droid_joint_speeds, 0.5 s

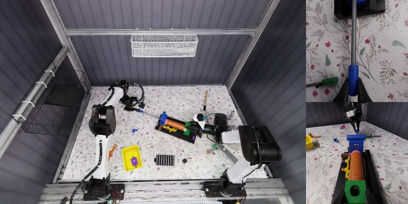R joints -2 96 28 33 -63 -32, 326 -161 92, 40 88 -25, 91 -42 0, 28. L joints -7 138 121 -69 35 111, 468 147 62, -2 -55 -83, -87 43 -26, 15. Camera -123 62 872, 63 -1 -78, -2 -100 0

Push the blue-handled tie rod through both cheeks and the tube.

[0.00, 0.00, 0.00, 0.00, 0.00, 0.00, 1.00, -0.01, 0.01, 0.02, -0.02, 0.00, 0.01, 1.00]
